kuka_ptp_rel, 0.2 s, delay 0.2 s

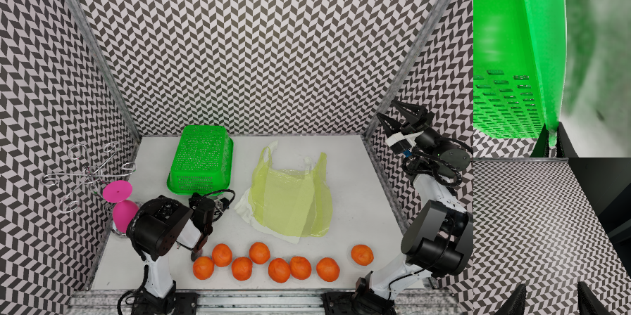R joints -28 97 73 84 -69 -30, 401 -343 457, 62 73 30, -15 -26 95, 50. L joints -27 107 23 58 -42 79, 371 241 50, 89 29 -34, -36 1 -93, 10. Camera -120 67 903, 63 1 -78, 0 -100 -1

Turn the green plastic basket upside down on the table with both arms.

L: PTP_REL {A1 0.05, A2 -0.10, A3 -0.12, A4 0.18, A5 0.25, A6 0.14}
L: GRIP(0.0)
